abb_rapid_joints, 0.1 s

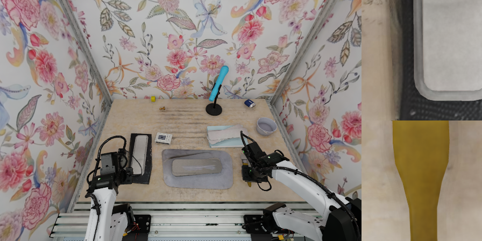R joints 22 65 39 -55 6 26, 184 -251 65, 18 -5 -98, -10 -99 4, 17. L joints 12 41 30 -49 5 9, 191 328 93, 49 2 -87, 2 -100 0, 39. Camera -124 67 863, 64 1 -77, 0 -100 -1
T_ROB_R: MoveAbsJ [21.8,65.4,38.7,-55.1,6.5,26.5], vmax, fine, tool0;
T_ROB_R: g_MoveTo 16.8;
T_ROB_L: MoveAbsJ [12.0,41.4,29.7,-49.2,5.1,9.1], vmax, fine, tool0;
T_ROB_L: g_MoveTo 38.7;

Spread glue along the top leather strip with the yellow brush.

T_ROB_R: MoveAbsJ [18.7,67.5,32.1,-41.6,5.2,20.0], vmax, fine, tool0;
T_ROB_R: g_MoveTo 12.2;
T_ROB_L: g_MoveTo 38.3;
